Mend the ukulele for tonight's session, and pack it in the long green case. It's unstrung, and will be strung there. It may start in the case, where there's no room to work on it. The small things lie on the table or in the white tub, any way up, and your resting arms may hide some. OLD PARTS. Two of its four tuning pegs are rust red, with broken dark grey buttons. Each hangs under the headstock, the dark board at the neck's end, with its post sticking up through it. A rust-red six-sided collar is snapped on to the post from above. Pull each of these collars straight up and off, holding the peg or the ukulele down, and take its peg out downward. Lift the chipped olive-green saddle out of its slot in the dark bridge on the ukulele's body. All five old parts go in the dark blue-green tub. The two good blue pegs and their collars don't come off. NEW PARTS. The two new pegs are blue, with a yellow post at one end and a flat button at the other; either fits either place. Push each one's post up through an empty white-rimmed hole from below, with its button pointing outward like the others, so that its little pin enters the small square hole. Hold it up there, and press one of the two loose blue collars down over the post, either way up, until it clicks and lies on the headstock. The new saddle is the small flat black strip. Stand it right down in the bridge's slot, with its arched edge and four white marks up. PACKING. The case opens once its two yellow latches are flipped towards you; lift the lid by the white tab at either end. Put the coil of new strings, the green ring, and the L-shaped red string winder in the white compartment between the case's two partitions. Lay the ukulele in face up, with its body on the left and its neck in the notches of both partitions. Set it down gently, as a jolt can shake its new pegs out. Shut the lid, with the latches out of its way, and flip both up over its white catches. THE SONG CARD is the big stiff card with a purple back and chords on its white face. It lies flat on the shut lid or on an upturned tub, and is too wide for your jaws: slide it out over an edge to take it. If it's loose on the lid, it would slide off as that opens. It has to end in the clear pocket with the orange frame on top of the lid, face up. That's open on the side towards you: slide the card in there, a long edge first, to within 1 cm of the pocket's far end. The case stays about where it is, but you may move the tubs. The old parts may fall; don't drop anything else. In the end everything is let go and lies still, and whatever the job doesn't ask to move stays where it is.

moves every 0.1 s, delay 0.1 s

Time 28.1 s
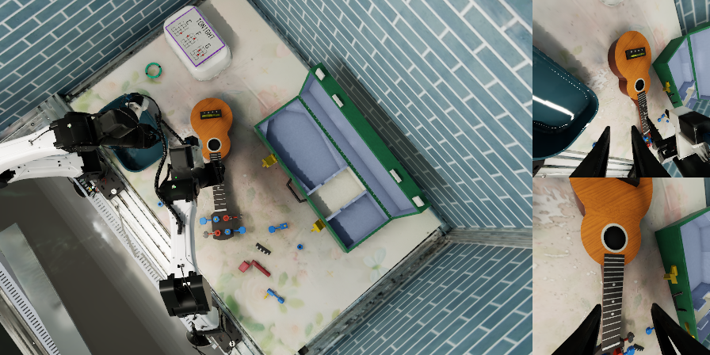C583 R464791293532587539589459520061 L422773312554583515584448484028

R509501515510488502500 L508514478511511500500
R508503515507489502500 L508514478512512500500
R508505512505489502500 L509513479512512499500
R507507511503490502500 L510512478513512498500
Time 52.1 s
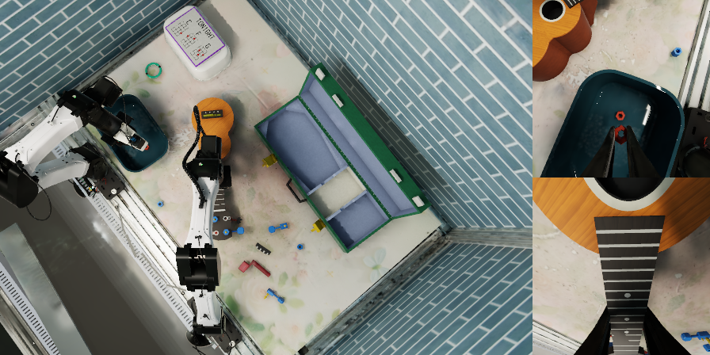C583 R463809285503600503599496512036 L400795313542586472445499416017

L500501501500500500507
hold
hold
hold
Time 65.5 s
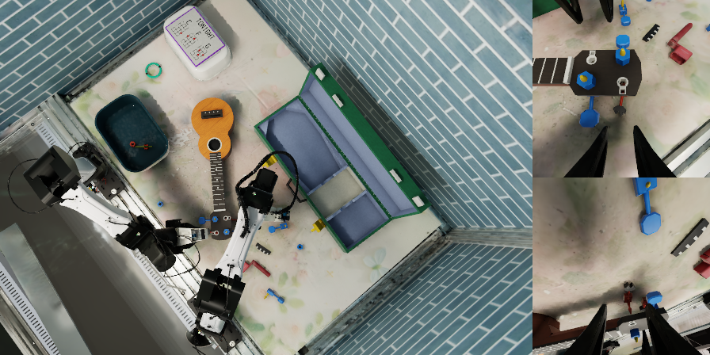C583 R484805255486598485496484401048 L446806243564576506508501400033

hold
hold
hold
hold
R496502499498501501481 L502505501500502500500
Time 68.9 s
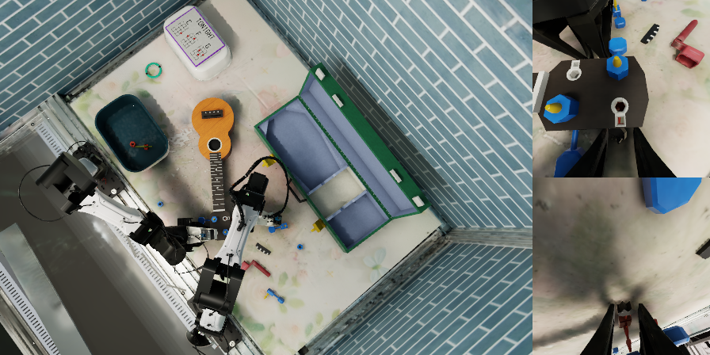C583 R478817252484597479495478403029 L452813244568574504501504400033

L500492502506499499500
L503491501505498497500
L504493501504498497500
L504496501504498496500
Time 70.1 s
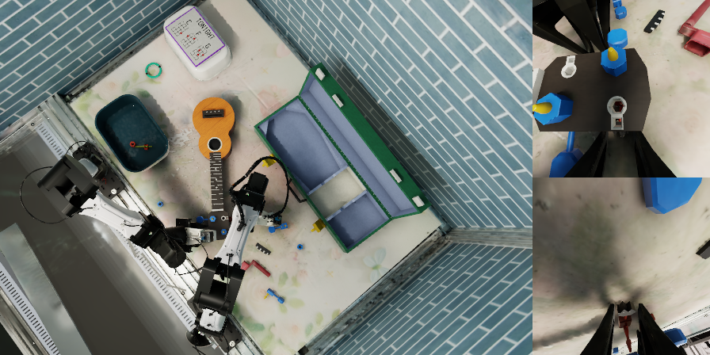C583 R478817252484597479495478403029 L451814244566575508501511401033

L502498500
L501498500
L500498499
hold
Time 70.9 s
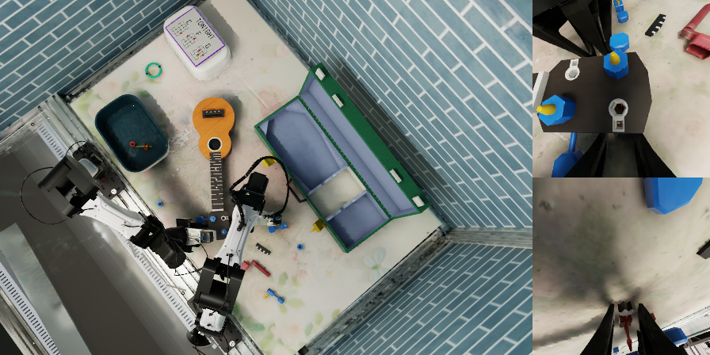C583 R478817252484597480495479402029 L452814244568573510502512401033

R500499499500500500471 L500499499499500500467
R500499499500500500471 L500499500500500500467
R500500499500500500479 L500499500500500500480
R500500500500500500479 L500500500500500500479
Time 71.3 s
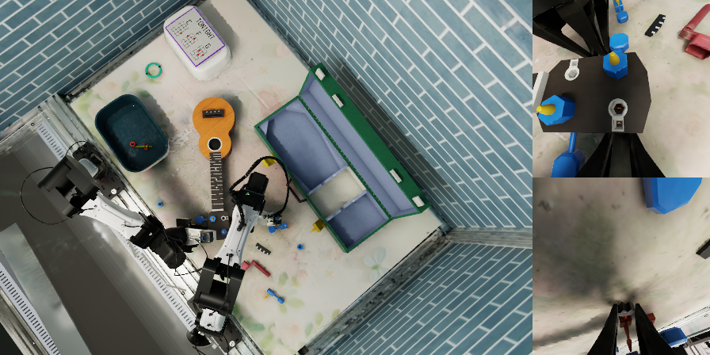C583 R478817252484597479495478403021 L452814244568573510502512401021

R499500500500500500480 L500500500500500500479
R505499502 L494499499
R511499505 L488499498
R515498507 L483499497
R517499507 L479499497
R517499506 L477499498
R517499506 L477498500
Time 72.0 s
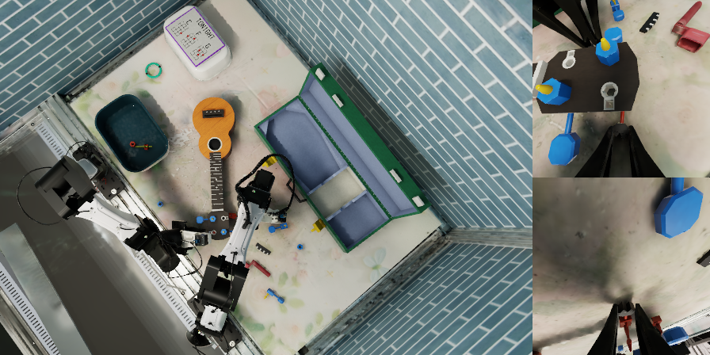C583 R482816255484597481493479402021 L448814242569572510501513401021

R512500503 L483498503
R506500499 L489498505499498502490
R504492497 L493489505
R506484499 L492480504
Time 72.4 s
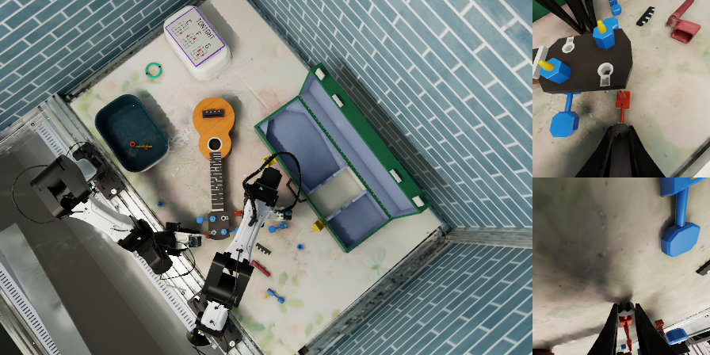C583 R485816256483597481493479402021 L444814242569572509501512401021

R507479501 L492475503
R507480500 L495473501
R505487497 L498479500
R503492495 L500484499
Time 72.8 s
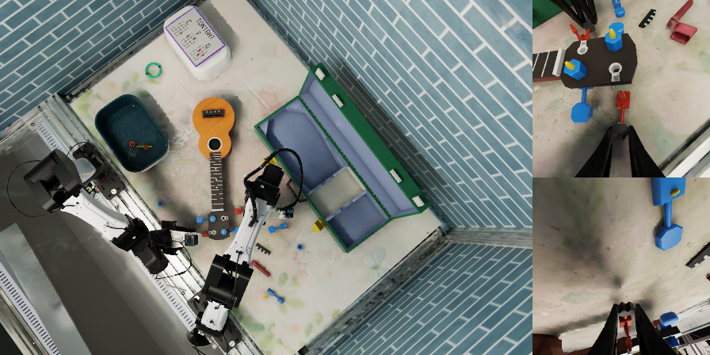C583 R487811258483597481494480402021 L441810243567573510501513401021

R502496496 L501487498
R503497497 L502487497
R503497498 L504487496
R503497499 L504486496497499498490
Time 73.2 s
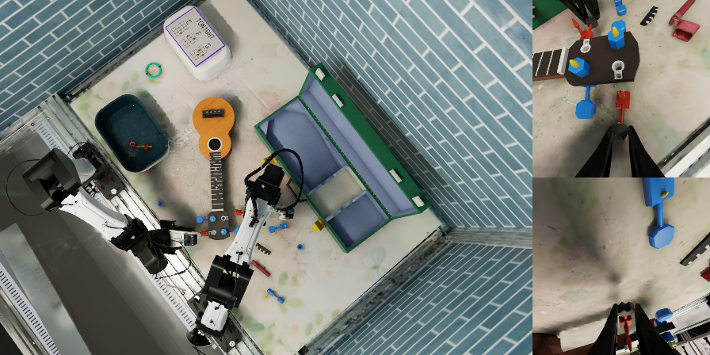C583 R486810257482596480494478403021 L441810243566574511501514401021

R503497499 L504488496498499498490
R503497500 L502492498
R502497500 L501498500
R501497501
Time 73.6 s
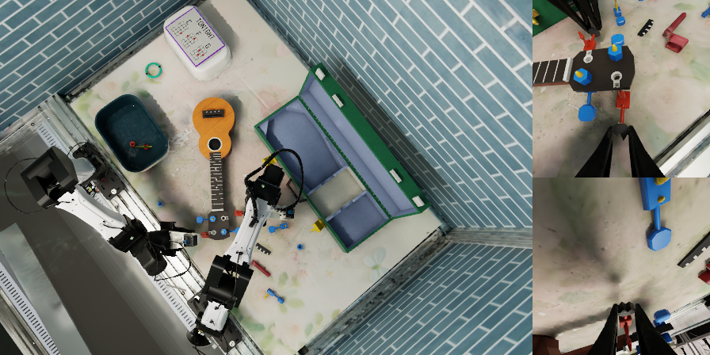C583 R487810256484596479495478403021 L442806242568573510502511401021

R501497501
R500497501
R500497501
R500497501
R500497501
R500498501
hold
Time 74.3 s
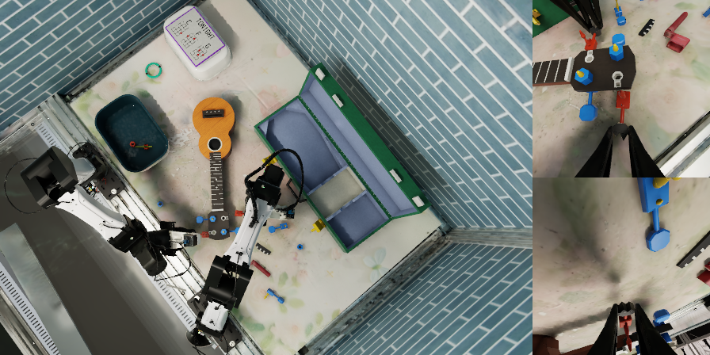C583 R487810256484596479495478403021 L442806242568573510502512401021

hold
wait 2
R501488501 L498488500
R501475501 L496476500
R502466500 L495465499
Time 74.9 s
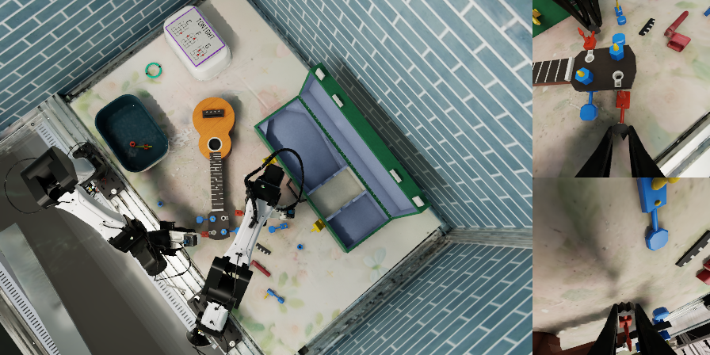C583 R487808257484597480495479402021 L441806243567573511502513401021

R501463497 L495458499
R499469493 L494465501
R498477492497500501490 L493475504
R491484495499497501490 L487485514503503505490
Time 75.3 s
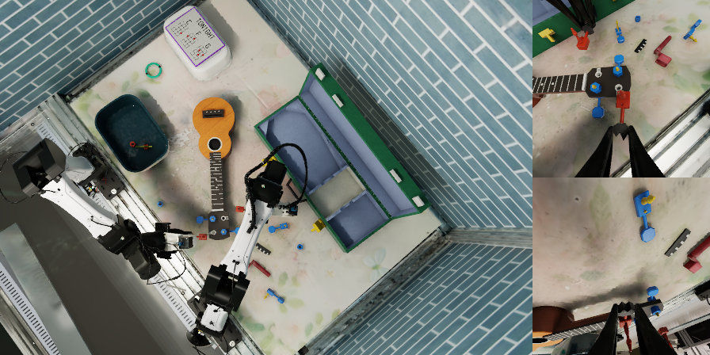C583 R489797259485597483494482402021 L441794241569572509502510401021

R484487501502493500490 L482489522504507508490
R476488510507489498490 L476491532504512510490
R468488517510486498490 L471498539505515514490
R464492521513484497490 L466507544507518516490
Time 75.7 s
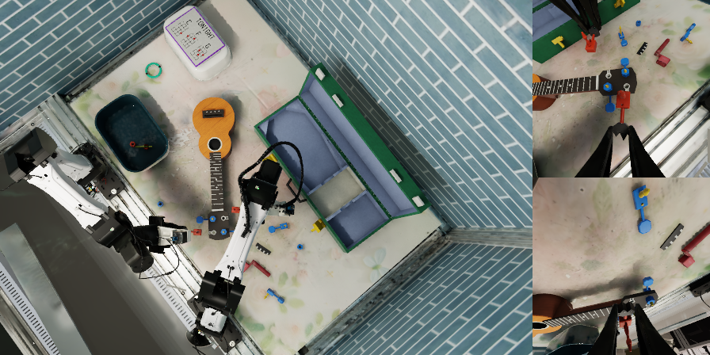C583 R485791259487598485500485401021 L438787247568573506497511401021

R464497523514483497490 L465510543507521517490
R463502525515482496490 L462512543505522517490
R462503529516482495490 L462511542504522516490
R462503532517482495490 L461511540503522514490
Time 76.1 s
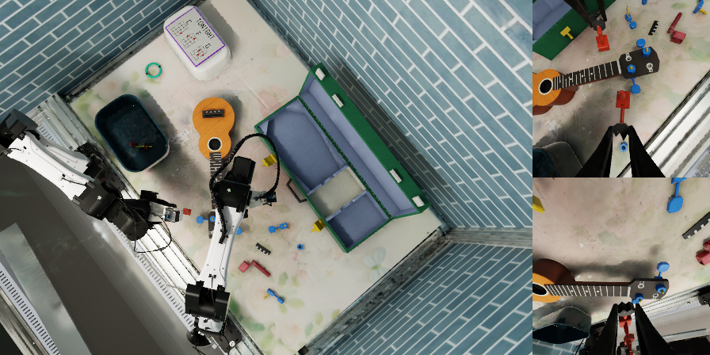C583 R473788265492600496517498402021 L430785263560580502483515402021

R463502534519482494490 L461512539502522513490
R463501536520482493490 L460514538501520512490
R463501536521482493490 L461514536500518511490
R462499539522483493490 L461514534500515509490
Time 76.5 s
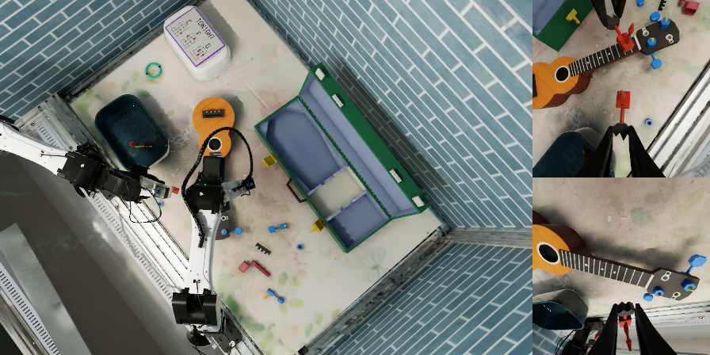C583 R460788272497599510536511407021 L421784280555584497473515405021

R462499540523484493490 L462513532499513508490
R461497542523484493490 L463513531498510507490
R459496542524485493490 L464512529498507506490
R459494544525486493490 L465513527497504505490
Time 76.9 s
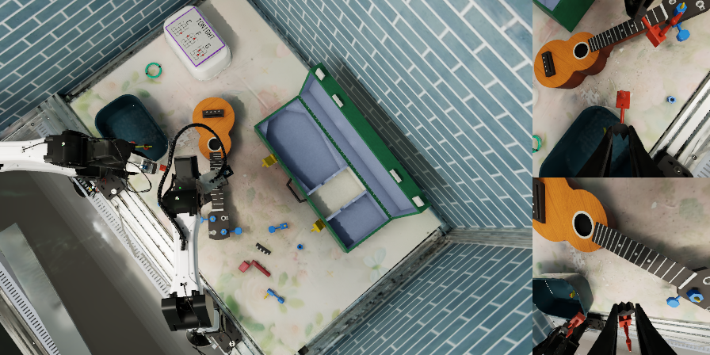C583 R448788280499596527553523418021 L411784297552585500474516405021

R459495543525487493490 L467513525496502503490
R459493544525488493490 L469513523495499502490
R458493545524490494490 L472512522494498500490
R458496545523491493490 L475511520492498499490
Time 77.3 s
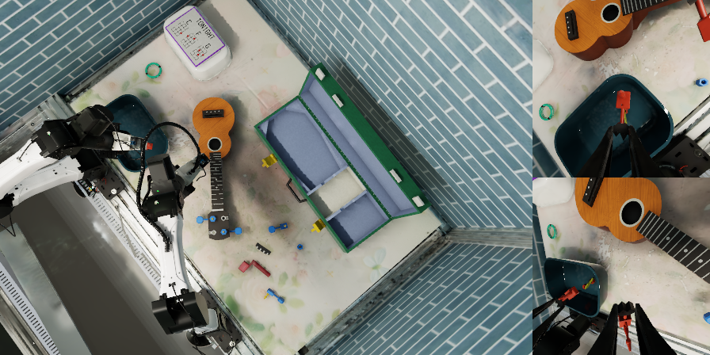C583 R435786289500589545566534433021 L399786312548587509489516402021

R457500546521492493490 L477511520491498497490
R458503546519494492490 L480510519490501495490
R458500547518495491490 L483506520491502491490
R460497546519497490490 L487502522493504488490
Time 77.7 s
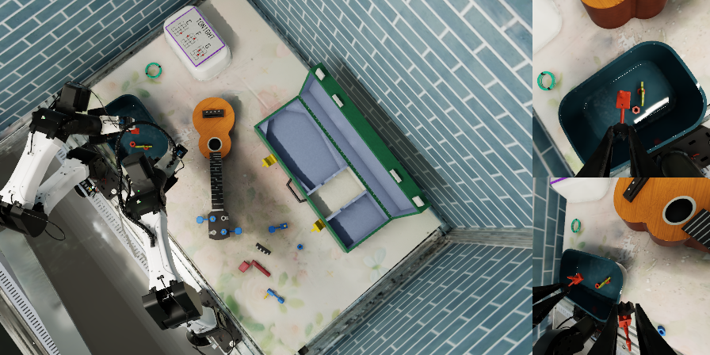C583 R423787297501582557575537445021 L388790323542590510505508400021

R462497544518498490490 L490498524496505486490
R467502539517500489490 L493496524499507485490
R471505536517500488490 L495495523500508484490
R479506530515501490490 L499494518502508485490
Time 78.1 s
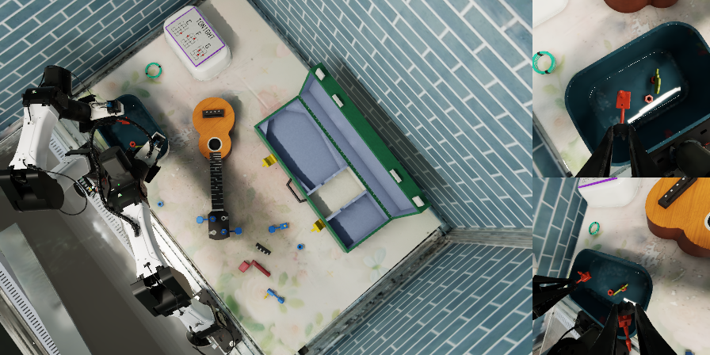C583 R412787307507575566581534452021 L379793332546589503509499400021

R483504527514501492490 L503493515503507485490
R489500523512502495490 L508493507503505487490
R491497520511502498490 L510492502502504489490
R492497516509501500490 L512492500501502490490
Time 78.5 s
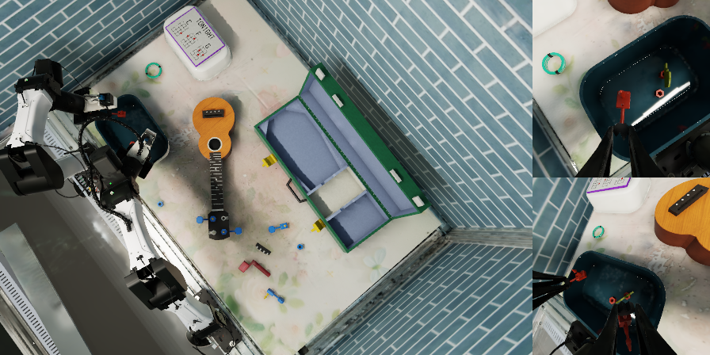C583 R409789310513570570584530454021 L376793337550586502504500400021

R491499515508501500490 L512492499500501490490
R491500514507500501490 L512492499499500490490
R491500513507500501490 L512492499499500490490
R491501511506500501490 L510493498499500491490
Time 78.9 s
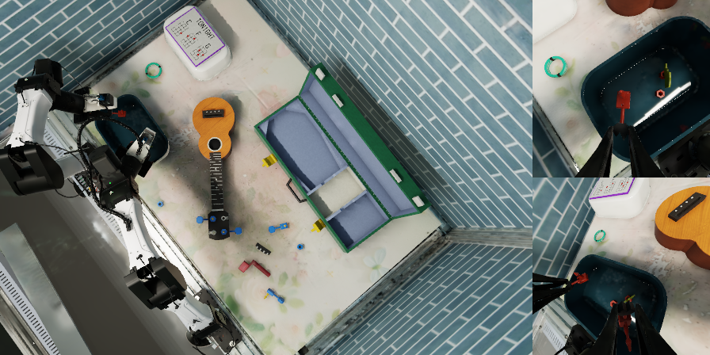C583 R409789312515568572584530455021 L377793337552585502502501400021

R493499509505500501490 L509495498499500493490
R496497507504500501490 L506496498499500495490
R498495505503500501490 L504498498499500497490
R500495503 L502499498
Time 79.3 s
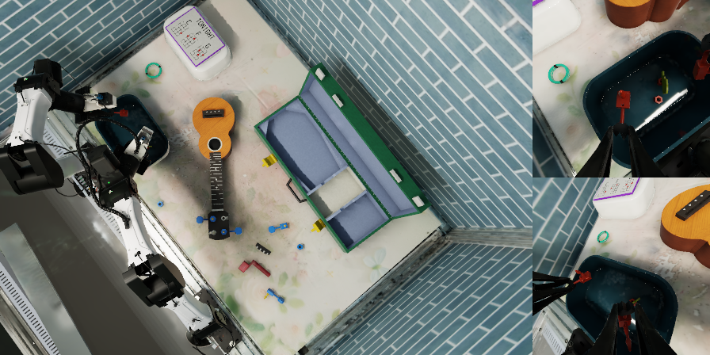C583 R407790314514565575584532456021 L379792337557582502502501400021

R500498501
hold
hold
hold
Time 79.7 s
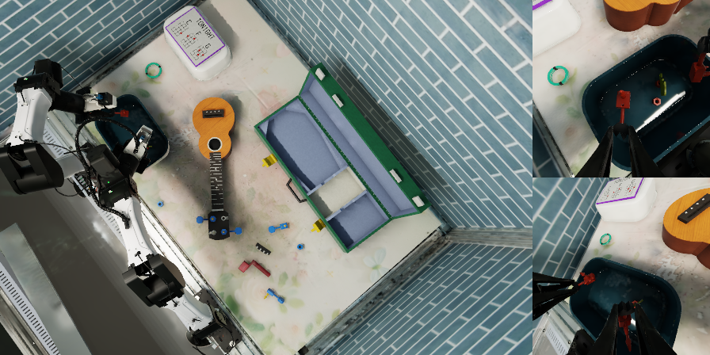C583 R407789315514564576584533457021 L379791336558581501502500400021

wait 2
R501500499499500500517 L499501500500500500516
R501500499499500500517 L499501500500500500516
R501500499499500500515 L499501500500500500514
hold
R501502499
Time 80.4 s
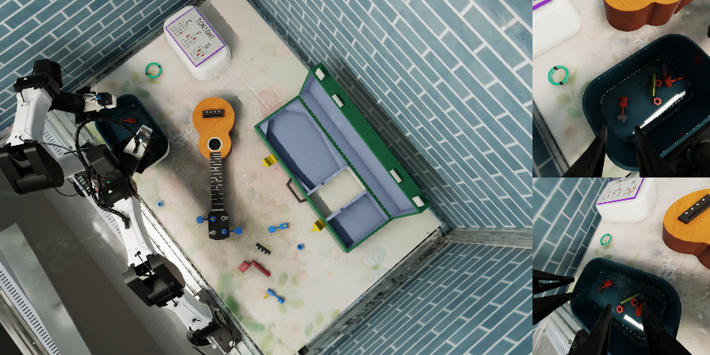C583 R407789315514564576584533457037 L379791336558581502502500400035

R501501499
hold
hold
R512503491494501502500 L511501494502502501500
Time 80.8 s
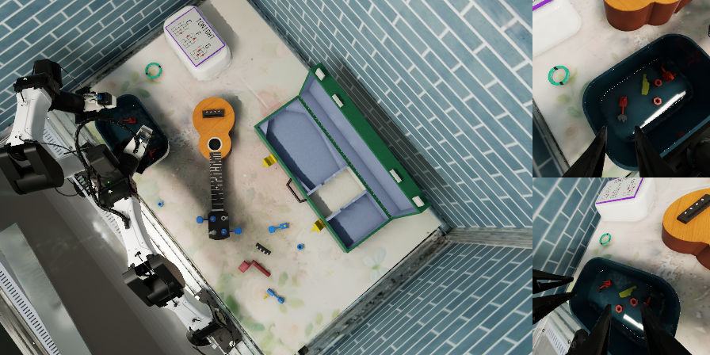C583 R407789314514564575584533456037 L379791337558581502502501400035

R522504482489501504500 L521500489504503503500
R535504470482502508500 L534500481507507503500
R545501460478504511500 L540500476508507503500
R550497452475506513500 L544502475508508502500
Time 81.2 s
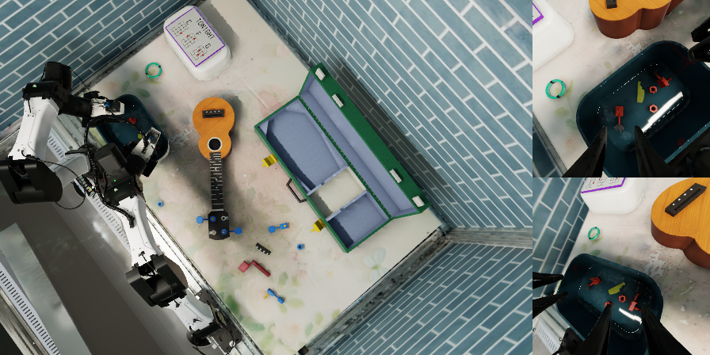C583 R414792310514573567582529451037 L387790332557582502493507400035

R549497446473507515500 L546502475509509502500
R548503441470508516500 L549501477509508500500
R548509436467510517500 L552500478509507498500
R547510433465512518500 L555498479508503496500
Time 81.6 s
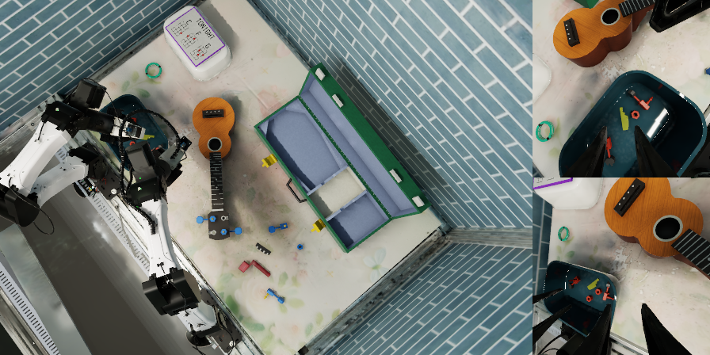C583 R432789299510587548573526437037 L402790318556582495470514406035

R546507431465514519500 L558496481507500493500
R544502432466516520500 L562493481506495491500
R542495435469517520500 L565491480504492490500
R541490437472519520500 L569490477502488489500
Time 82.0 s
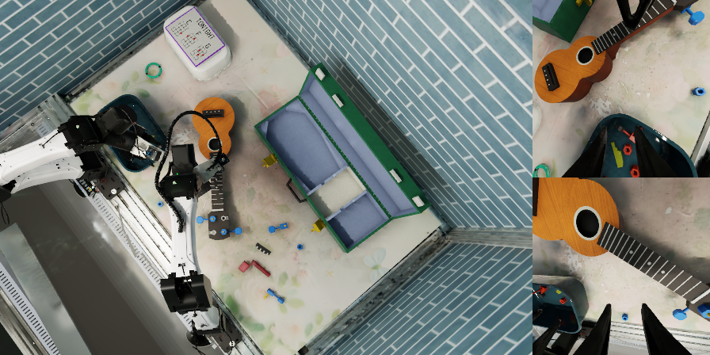C583 R451793283501599516556513418037 L418791305556582489456518412035

R539491437473520520500 L572486477500485487500
R538492438475522520500 L577478475499481485500
R538492440477523520500 L583469473497479482500
R537494443480523519500 L585468469496477482500
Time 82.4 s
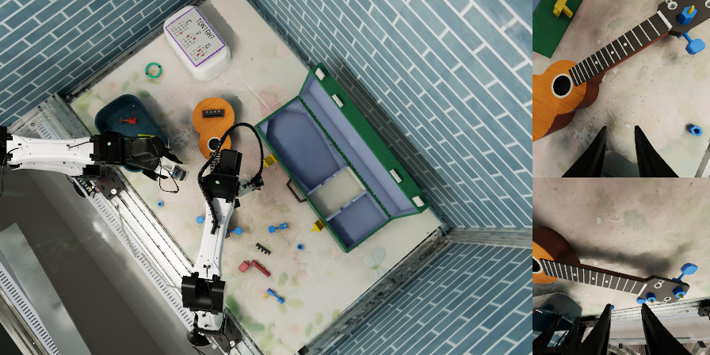C583 R469791268487599496533501406037 L434795291553584489458515411035

R536496444482523519500 L582471467494476483500
R535500446485523518500 L580476465493474485500
R533505446486523517500 L578478463492474487500
R533509449490523516500 L577484462492473487500
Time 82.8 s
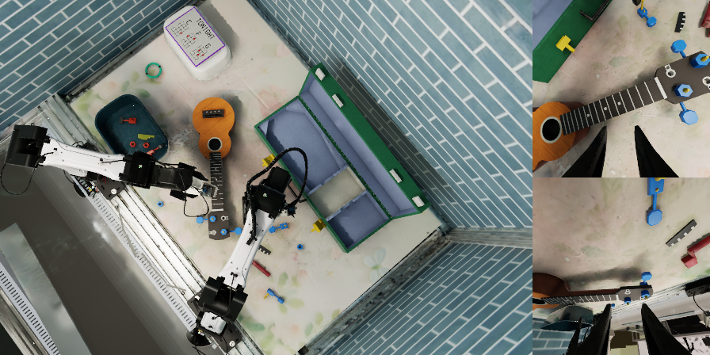C583 R487791256473596491506492400037 L454794277556582494471513405035

R533511454493523514500 L574488462493473487500
R534515458497523511500 L570496462493473487500
R536519463500522509500 L568500463494473487500
R536524469503520507500 L564504465495474486500
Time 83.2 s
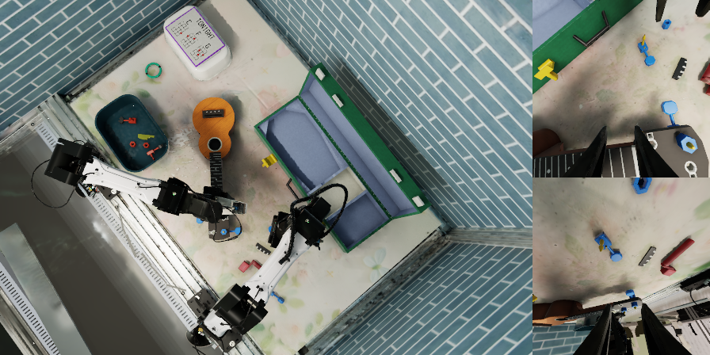C583 R504794242464593496478488403037 L475797263559581501490508401035

R537527474505519505500 L561506467496475486500
R533532480507516504500 L553508472497477484500
R529535484507514503500 L547509475498478483500
R520531490507510503500 L537505482499481483500
